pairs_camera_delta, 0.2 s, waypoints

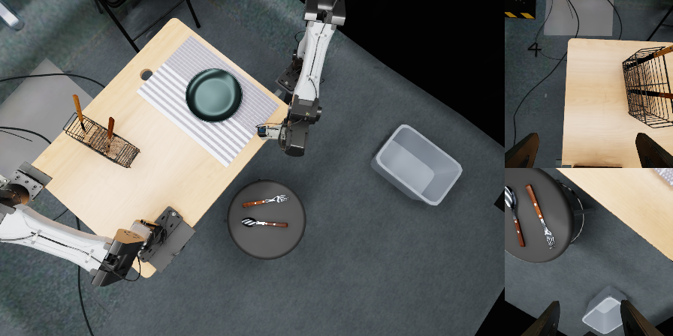R 126 -86 1035, -6 29 96, 7 -95 29, 60. L -569 49 750, -37 -16 91, 61 -78 11, 92. Camera 1712, 0 -15 -99

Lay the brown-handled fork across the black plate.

R: position x=+1 y=+44 z=+14 rotation rx=-0.5 ry=-1.9 rz=-0.6 grip=-1
